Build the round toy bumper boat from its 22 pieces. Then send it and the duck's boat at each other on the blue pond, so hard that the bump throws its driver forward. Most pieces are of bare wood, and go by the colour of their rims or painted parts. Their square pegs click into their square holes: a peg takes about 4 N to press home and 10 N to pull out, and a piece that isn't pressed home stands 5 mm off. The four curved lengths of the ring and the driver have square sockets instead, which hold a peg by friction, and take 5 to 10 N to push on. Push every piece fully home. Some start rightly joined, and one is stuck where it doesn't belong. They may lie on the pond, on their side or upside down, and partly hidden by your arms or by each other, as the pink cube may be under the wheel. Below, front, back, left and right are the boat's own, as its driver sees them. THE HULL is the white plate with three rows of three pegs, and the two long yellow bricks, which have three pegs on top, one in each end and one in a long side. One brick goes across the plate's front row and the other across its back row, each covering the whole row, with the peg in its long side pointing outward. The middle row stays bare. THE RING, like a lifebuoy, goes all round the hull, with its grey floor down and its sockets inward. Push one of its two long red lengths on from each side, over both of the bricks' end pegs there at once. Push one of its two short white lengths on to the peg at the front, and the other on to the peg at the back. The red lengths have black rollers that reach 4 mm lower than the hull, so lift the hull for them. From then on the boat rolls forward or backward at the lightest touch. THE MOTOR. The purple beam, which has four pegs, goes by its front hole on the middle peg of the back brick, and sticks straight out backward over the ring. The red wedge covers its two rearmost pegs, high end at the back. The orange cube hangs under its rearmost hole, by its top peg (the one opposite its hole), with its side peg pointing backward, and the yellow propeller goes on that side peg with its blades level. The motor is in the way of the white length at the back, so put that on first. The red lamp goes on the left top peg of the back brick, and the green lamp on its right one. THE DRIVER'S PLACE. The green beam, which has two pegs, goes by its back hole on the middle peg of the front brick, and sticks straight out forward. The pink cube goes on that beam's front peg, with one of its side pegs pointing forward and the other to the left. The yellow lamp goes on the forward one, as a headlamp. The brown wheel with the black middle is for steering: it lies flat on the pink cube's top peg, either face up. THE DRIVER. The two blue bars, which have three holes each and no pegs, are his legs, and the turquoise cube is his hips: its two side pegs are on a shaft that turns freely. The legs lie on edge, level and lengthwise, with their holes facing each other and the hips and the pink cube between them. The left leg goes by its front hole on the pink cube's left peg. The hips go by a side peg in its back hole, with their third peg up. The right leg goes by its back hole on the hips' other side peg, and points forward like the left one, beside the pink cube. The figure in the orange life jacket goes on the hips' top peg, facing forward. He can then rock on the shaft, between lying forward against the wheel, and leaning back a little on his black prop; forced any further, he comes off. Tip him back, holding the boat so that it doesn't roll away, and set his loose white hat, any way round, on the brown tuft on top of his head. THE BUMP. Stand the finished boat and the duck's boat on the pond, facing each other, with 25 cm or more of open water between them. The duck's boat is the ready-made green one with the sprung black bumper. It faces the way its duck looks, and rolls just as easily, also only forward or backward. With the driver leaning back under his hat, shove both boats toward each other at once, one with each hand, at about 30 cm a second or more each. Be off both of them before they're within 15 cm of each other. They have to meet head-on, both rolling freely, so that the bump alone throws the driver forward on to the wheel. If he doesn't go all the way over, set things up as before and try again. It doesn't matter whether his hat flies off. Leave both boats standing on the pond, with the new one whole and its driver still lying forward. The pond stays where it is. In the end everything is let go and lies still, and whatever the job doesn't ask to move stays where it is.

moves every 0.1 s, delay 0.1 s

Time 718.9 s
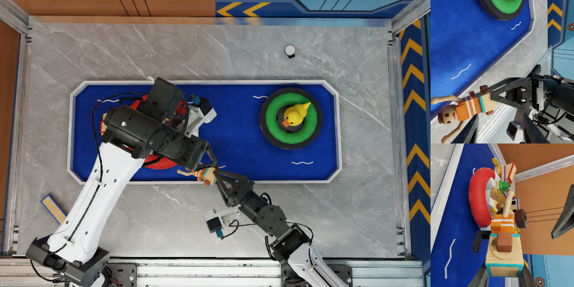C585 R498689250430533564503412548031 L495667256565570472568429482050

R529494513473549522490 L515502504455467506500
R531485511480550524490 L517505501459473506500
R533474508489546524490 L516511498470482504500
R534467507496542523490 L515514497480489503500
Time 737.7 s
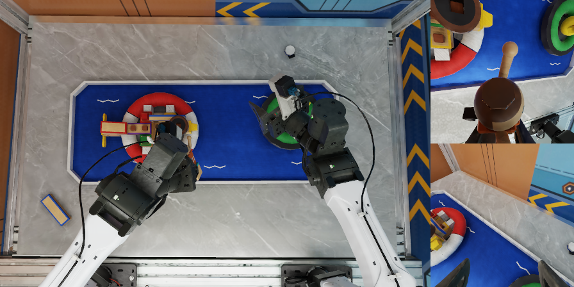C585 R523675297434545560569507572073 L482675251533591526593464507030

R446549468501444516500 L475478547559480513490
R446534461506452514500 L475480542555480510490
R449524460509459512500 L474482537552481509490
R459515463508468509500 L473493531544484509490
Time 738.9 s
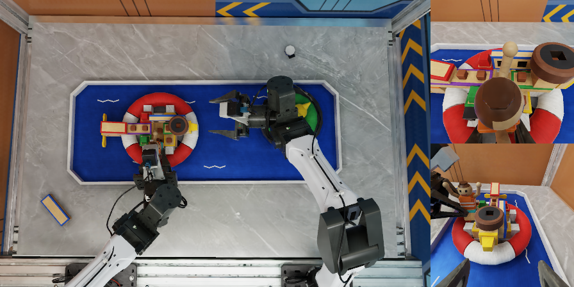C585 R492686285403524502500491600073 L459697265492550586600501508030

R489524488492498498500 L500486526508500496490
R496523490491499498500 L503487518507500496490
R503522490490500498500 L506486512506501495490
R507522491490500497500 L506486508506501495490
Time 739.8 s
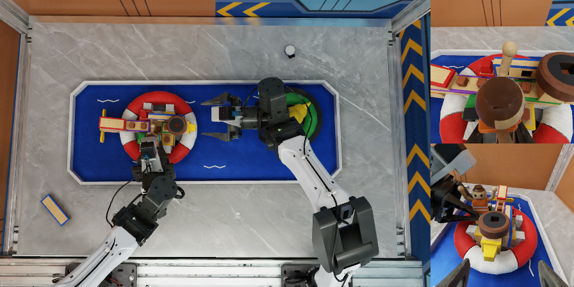C585 R488686283403522500497488599073 L457697270491548587600503509030

R506523490489500497500 L505487508506500494490
R506523490489500497500 L505487508506500494490
R506523490489500497500 L505487508506500494490
R505523490489500497500 L504487508506500495490
R504520490491500498500 L503489507505500496490
R503513493493500499500 L502492505504500497490
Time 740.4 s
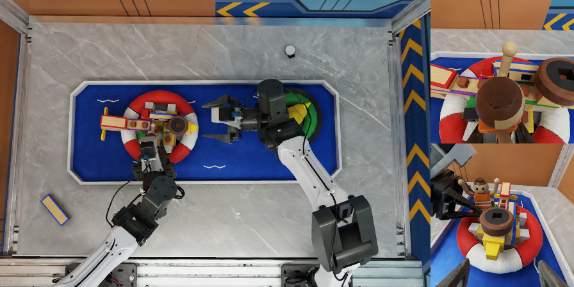C585 R489690282403524499497492600073 L458696271493546588600500508030

R502506496496500499500 L501494504502500498490
R502503498 L500496503
R502503498 L499498501
R501502498 L498500500
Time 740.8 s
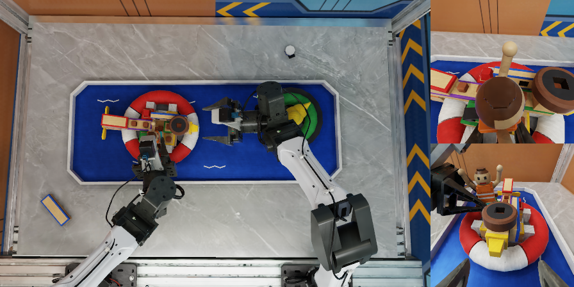C585 R489692281403525498497496600073 L459694272494544590600497508030

R501502498 L498500500
R501502499 L498500500
R501502499 L498500500
R501501498 L497500500
R501501499 L497500500
R501501499 L498500500
R501501499
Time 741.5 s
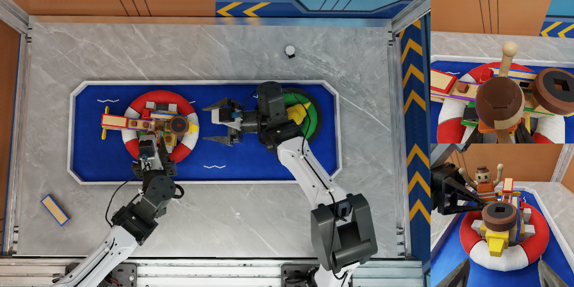C585 R489692281403525498497496600073 L459694272494544590600497508030

R501501499
R501501499
R498501498499501500500
R495501497500503500500
R495501497
R495500499501505500500 L499501499
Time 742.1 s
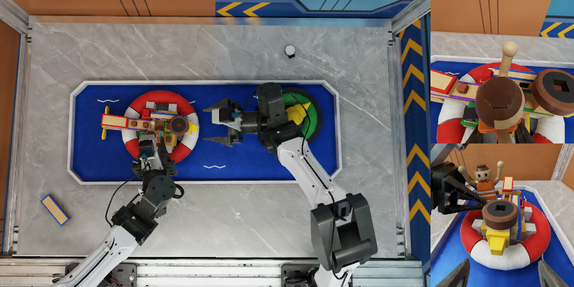C585 R489694280403525499499499600073 L459694272494544590600497508030

R492495501503507501500
R492493501504507501500
R492490502504507501500
R496485506506505502500
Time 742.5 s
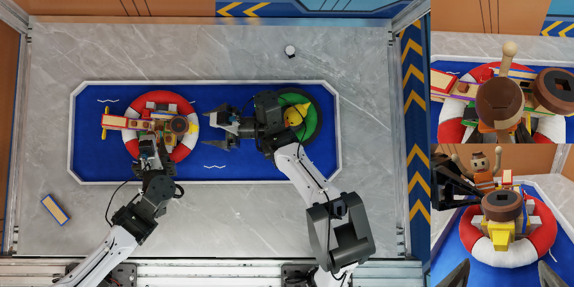C585 R488698279404527502503502600073 L459694272494544589600497508030

R499483507506504502500
R500483506506503502500
R500485504505502501500
R500486503505502501500
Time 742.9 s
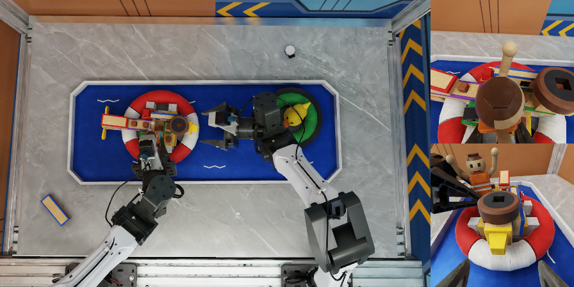C585 R487697280403526504505501600073 L459694272494545589600498508030

R500486503505502501500
R500486503505502501500
R500486503504502501500
R500486502504502501500
R500486502504502501500
R500486502505502501500
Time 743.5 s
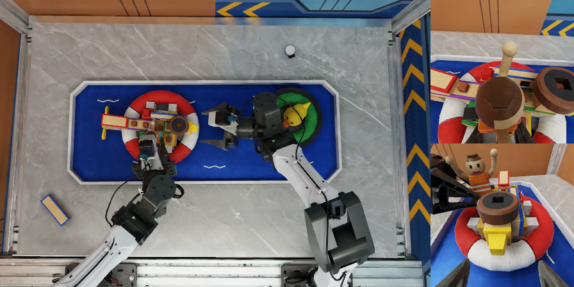C585 R487697280403526504505501600073 L459694272494545589600498508030

R500486503505502501500
R500486503505502501500
R500485503505502501500
R500486503505501501500
R500485503505501501500
R500485502505501501500
R499485502505501501500
R500485502505501501500
R500486502505501501500
R500486502505501501500
R499485502505501501500
R500485502505501501500
R500485502505501501500
R500485502505501501500
R499486502505501501500
R499486502505501501500
R499484501505501501500
R498483501505502501500
R497483500505502501500
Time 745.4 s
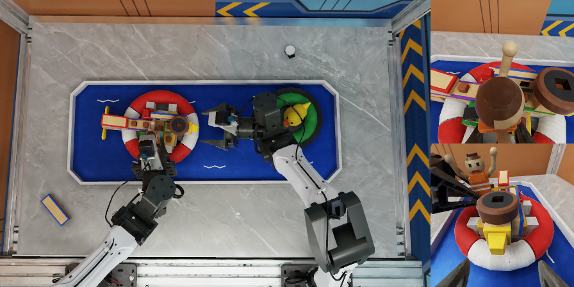C585 R487697280403526505505501600073 L459694272494544589600498508030

R497485500505501501500
R498487501504500501500
R500489502503500501500
R500489502503500501500
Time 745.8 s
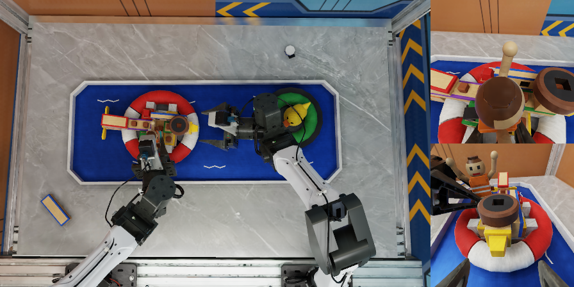C585 R487696280403526506506500600073 L459694272494544589600498508030

R500489502503500501500
R499489502503500501500
R499489501503500501500
R499489501503500501500
R500489502503500501500
R500490502503500501500
R499490501503500501500
R499489501503500501500
R499489501503500501500
R500489502503500501500
R499490501503500501500
R499490501503500501500
R499490501503500501500
R500489502503500501500
R500489502503500501500
R499490501503500501500
R499490501503500501500
R499490501503500501500
R500490502503500501500
R500490502503500501500
R499492501
R499494501
R499494501
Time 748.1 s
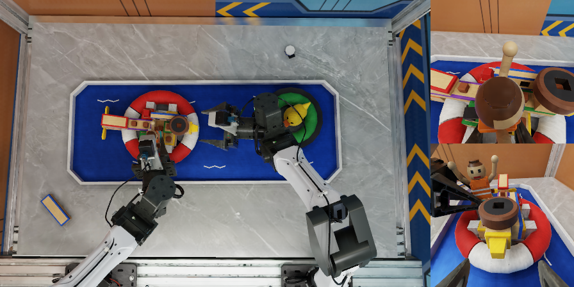C585 R487695280403525506506499600073 L459694272494544589600498508031

R500494501
R492497502
R484500503
R480502504
R477506504501501500500
R478512505
R480517506498502499500
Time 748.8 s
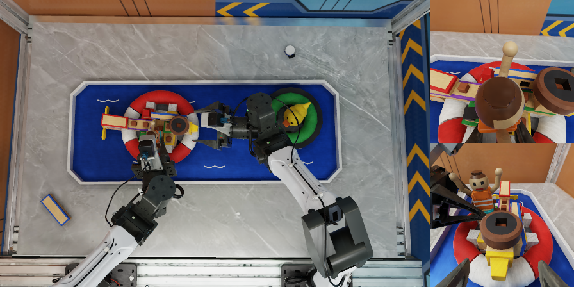C585 R481692280403524505504495600073 L459694272494544589600498508031

R481517507498502499500
R483515507498502499500
R486513506
R488513505
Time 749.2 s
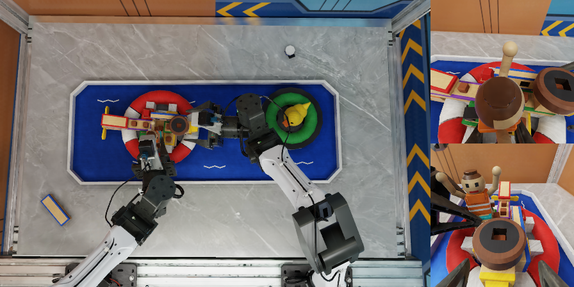C585 R476693280403524505504496600073 L459694272494544589600498508031

R489514505499502500500
R488515505
R490515505
R495513504
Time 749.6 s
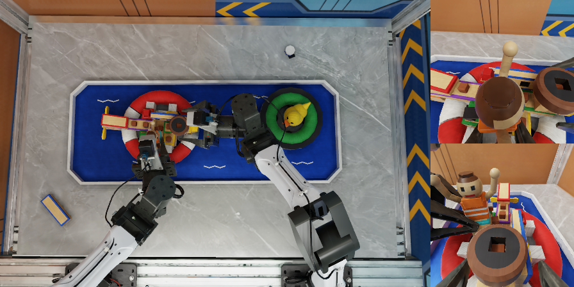C585 R474694281403524506505496600073 L459694272494544589600498508031

R500512504
R501511504
R500512503
R499512502
R500512503
R500512503
R500512503
R499512502
R500512502
R500512502
R500512503
R500512502
R500512502
R499512502
R500512502
R500512502
R500512503
R500512502
R499512502
R499512502
R500512502
R500512503
R500512503
R500512503
R500512503
R500512502
R499513504498502499500
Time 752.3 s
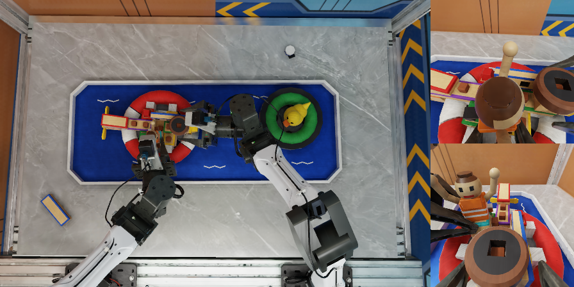C585 R473694281403523506505495600073 L459694272494544589600498508031

R499513505498503498500
R499509505
R499505505500502500500
R500503503500501500500
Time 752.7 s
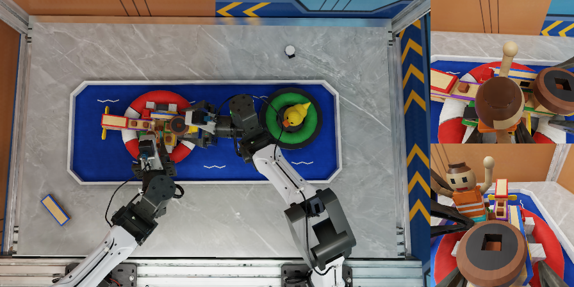C585 R473696282403524507507496600073 L459694272494544589600498508031

R501503500499500500500
R501504500
R500504500
R500504499
R500504499
R500504499
R500504499
R500504499
R500503499
R500504499
R500504499
R500503499
R500503499
R500503499
R500503499
R500503499
R500503499
R500503499
R500502499
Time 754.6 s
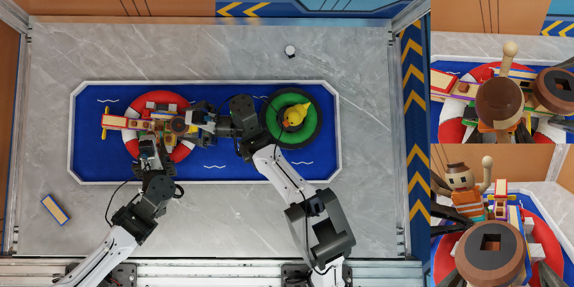C585 R473696282403524507507497600073 L459694272494544589600498508031

hold
hold
hold
R500501499500499500460
R500501499500499500460
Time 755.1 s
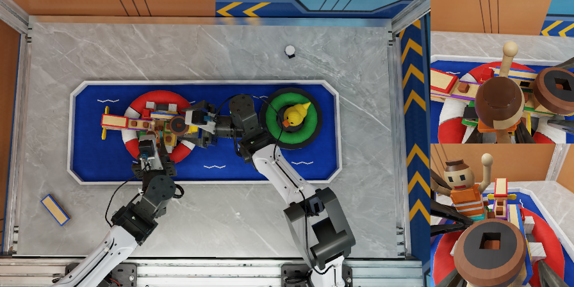C585 R473697282403524507507497600055 L459694272494544589600498508031

R500501499500499500460
R500501500500500500460
R500501500500500500460
R500501500500500500460
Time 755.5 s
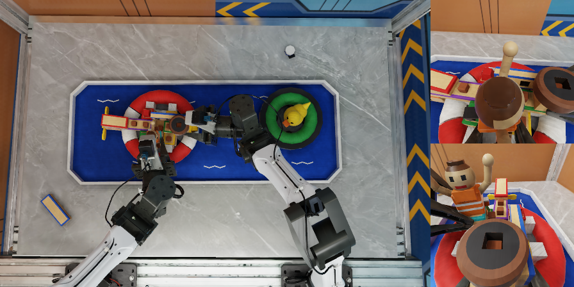C585 R473697281403524507506497600047 L459694272494544589600498508031

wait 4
L498502502500502500490
L497504504500504500490
L497504507501506500490
L499505508501509499490
L502505507501510499490
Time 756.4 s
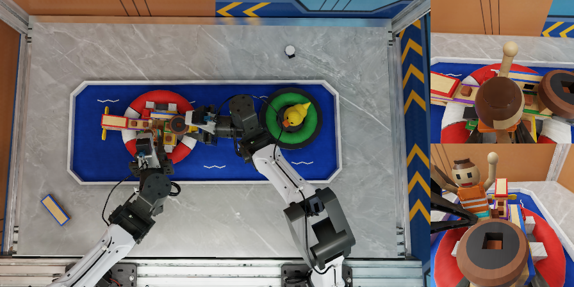C585 R473697281403524507506497600047 L457694273495543590600498507031

L503505506501509499490
L506503503500507500490
L507501501500505499490
L507502500500504499490
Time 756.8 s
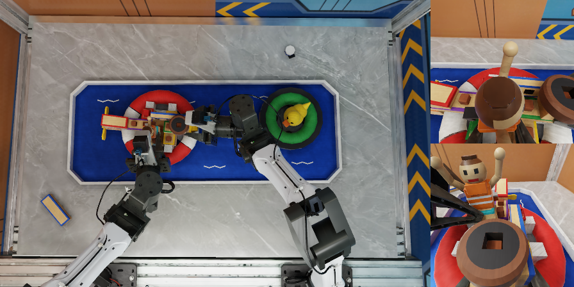C585 R473697281403524507506497600047 L457693275500542591600497501031

L506502500500503499490
L505502500500503499490
L505502500500503499490
L505502500500503499490
L505502500500503499490
L505502500500503499490
L504503500
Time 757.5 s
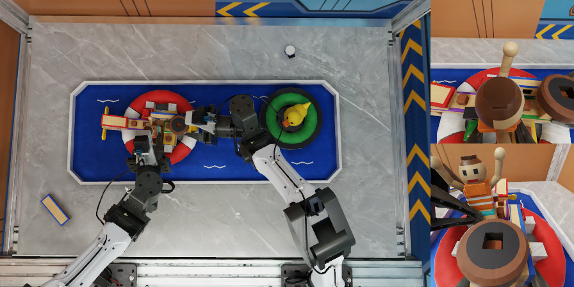C585 R473697281403524507506497600047 L457693275501542591600496500031

L503503500
L501504499
L500505499
L500505499
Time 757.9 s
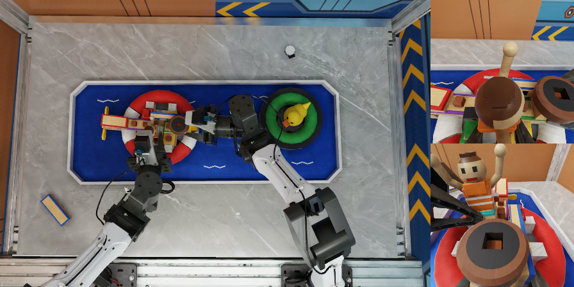C585 R473697281403524507506497600047 L458693275503541591600495499031

L500505499
L500505499
L500505499
L499505499
L499505499
L499505499
L500505499
L500505499
L499505499
L499505499
L499505499
L500505499
L500505499
L500505501
L499505503499501501490
L500504504
L500502505
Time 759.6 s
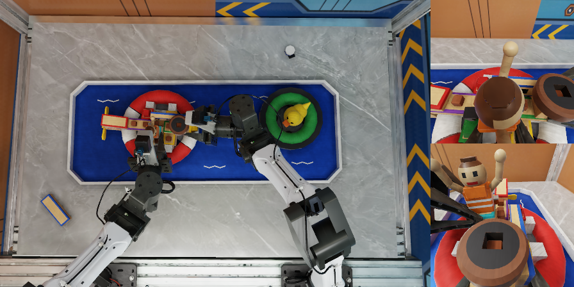C585 R473697281403524507506497600047 L459694275504542591600496498031

L499500505
L499499506
L500498507
L501498509
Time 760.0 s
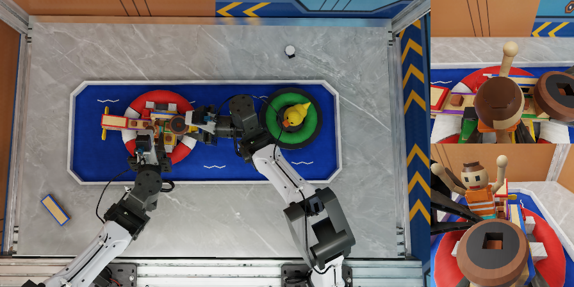C585 R473697281403524507506497600047 L458695276504543590600497497031

L501494510502499499490
L501491511503499498490
L502488511504499498490
L502486512504499497490
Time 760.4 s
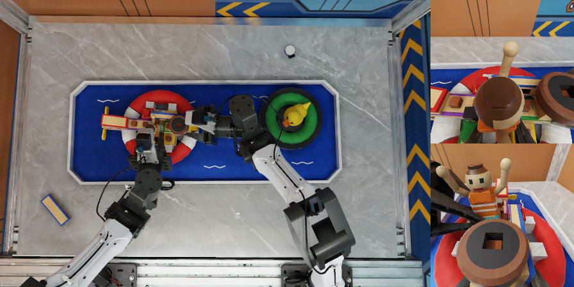C585 R473697281403524507506497600047 L458695277504542591600496497031

R499500499 L504490509503499498490
L505494506502500498490
R499500499500499500490 L507496505501501498490
R500500499 L509498504
R499500498 L509500504500502499490
R498500497 L510502503
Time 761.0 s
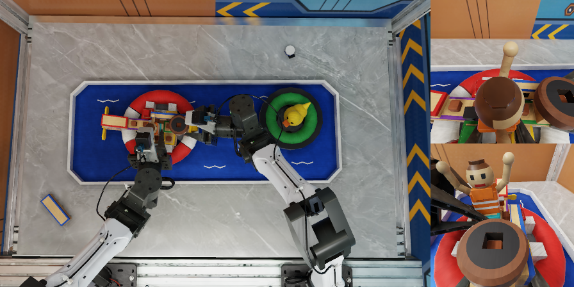C585 R473697282403524507506497600047 L459694277504541591600496497031

R498499496500498500490 L511504503498502499490
R498499496 L512505502498502499490
R497499495 L511506502497503499490
R496499493499497500490 L512507502497503499490
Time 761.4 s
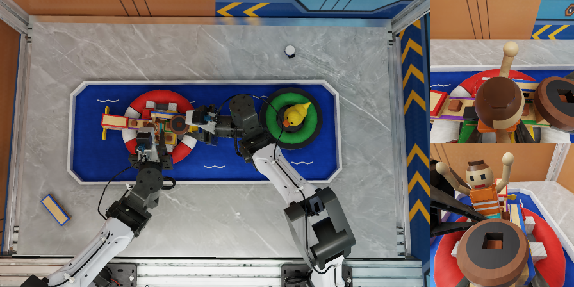C585 R473697282403524507507497600047 L459694277503541591600496498031

R496499493499497500490 L509506502497503499490
R496499493499497500490 L507505502498502499490
R496499493499497500490 L507505502498502499490
R495499493499497500490 L507505502498502499490
R496499493499497500490 L507505502498502499490
R496499493499497500490 L507505502498502499490
R496499493499497500490 L507505502498502499490
R496499493499497500490 L507505502498502499490
R496499493499497500490 L507505502498502499490
R496499493499497501490 L507505502498502499490
R496499494 L507505502498502499490
R496499494 L507505502498502499490
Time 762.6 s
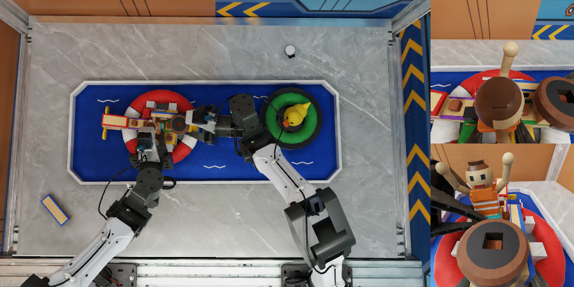C585 R473697282403524507506497600047 L459694278503541591600496498031

R496499494 L507505502498502499490
R496499494 L507505502498502499490
R496499494 L507505501498502499490
R496499494 L507505502498502499490
R497499494 L507505502498502499490
R497499494 L507505502498502499490
R497499494 L507505502498502499490
R497499494 L507505502498502499490
R497499494 L507505502498502499490
R497499494 L507505502498502499490
R497499495 L507505502498502499490
R497499495 L507505502498502499490
R497500494 L506502503498502499490
R497500492499497501490 L505500504498502499490
R496500491499496501490 L504497506499503498490
R496501490498496501490 L504495507499503498490
R496501489498495501490 L505493508499503498490
R495501487498495501490 L504490509499503498490
R495501486498494501490 L503488510500503497490
R495502485497493501490 L503486511500503497490
R495502484498493501490 L502485511501503497490
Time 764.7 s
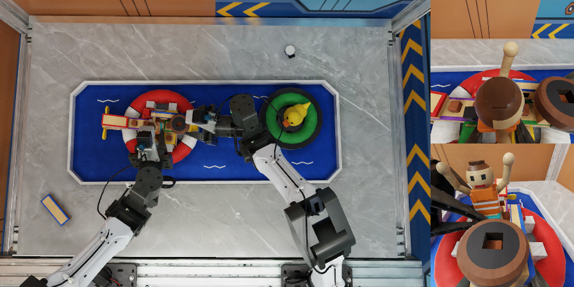C585 R473697282403524507507498600047 L459694278504542591600497497031

R494502481497492501490 L503483513502502497490
R493502479497491501490 L502481514503502497490
R492502476496489501490 L502479516503502496490
R492502473496488502490 L502477518504502496490
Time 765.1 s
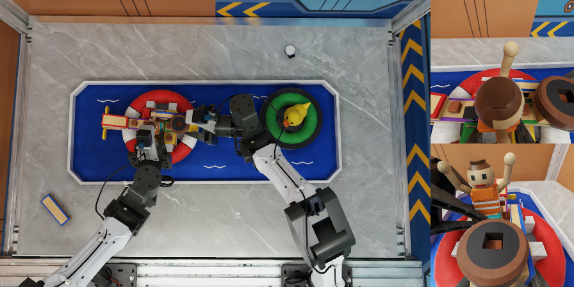C585 R473697282403524507507498600047 L459694278506544590600497495031

R491503470495487502490 L502475519504501495490
R500500500500500500490 L500500500500500500490
L500500500
hold
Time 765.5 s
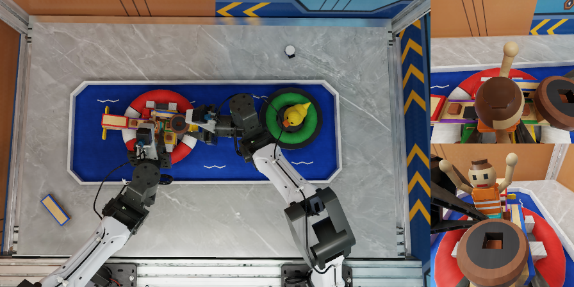C585 R473697282403524507507498600047 L459694278506545589600498494031

L501497502
L501498502
L501498502
L501498502
L502498502
L502497502
L502498502
L502498502
L502496502498499498490
L502494501495498498490
L502493502493498498490
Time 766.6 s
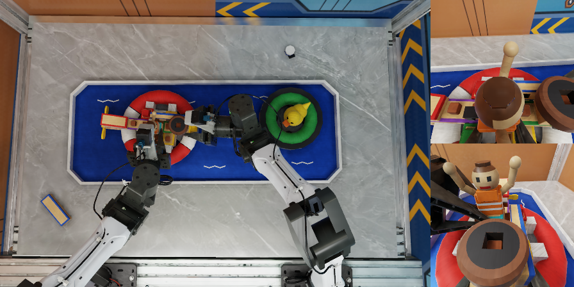C585 R473697281403524506506498600047 L458694278505546589600499494031

L503493502491497497490
L502492501490497497490
L501491501490496497490
L503490501494498497490
